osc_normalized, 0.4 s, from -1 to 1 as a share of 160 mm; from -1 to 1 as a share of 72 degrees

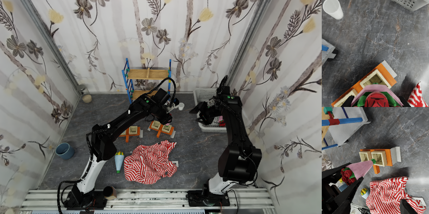R 352 -252 233, 32 57 -75, -44 -61 -66, 52. L 384 -108 168, 25 -44 -86, -86 -50 0, 49. Camera -123 -67 891, 63 0 -77, -1 -100 0

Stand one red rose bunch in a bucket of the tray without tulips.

[0.000, 0.000, 0.000, 0.000, 0.000, 0.000, -0.11, 0.029, -0.025, -0.023, -0.020, -0.041, 0.002, 0.21]
